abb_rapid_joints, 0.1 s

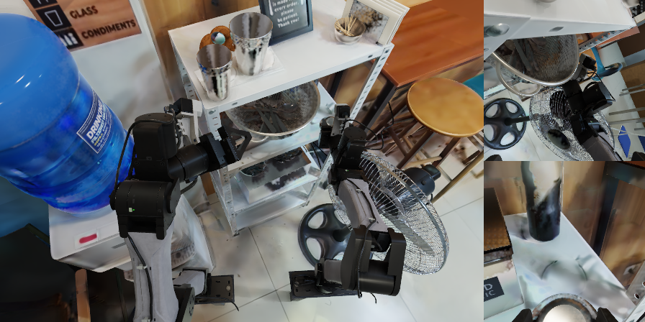R joints -10 80 51 16 -6 -5, 450 -252 -251, 97 -6 -23, -5 -100 5, 47. L joints -6 74 121 -79 39 -35, 235 64 -20, 59 -69 -42, -20 -63 75, 91. Camera -83 47 458, 50 0 -87, -5 -100 -2
T_ROB_R: MoveAbsJ [-9.9,79.9,50.7,16.3,-6.1,-4.9], vmax, fine, tool0;
T_ROB_R: g_MoveTo 47.3;
T_ROB_L: MoveAbsJ [-6.2,73.5,121.1,-78.7,38.9,-34.6], vmax, fine, tool0;
T_ROB_L: g_MoveTo 91.2;

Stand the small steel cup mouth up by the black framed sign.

T_ROB_R: MoveAbsJ [-12.1,69.0,44.7,20.7,-14.3,-9.1], vmax, fine, tool0;
T_ROB_R: g_MoveTo 44.5;
T_ROB_L: MoveAbsJ [-6.2,74.4,121.6,-80.8,43.6,-39.8], vmax, fine, tool0;
T_ROB_L: g_MoveTo 92.0;
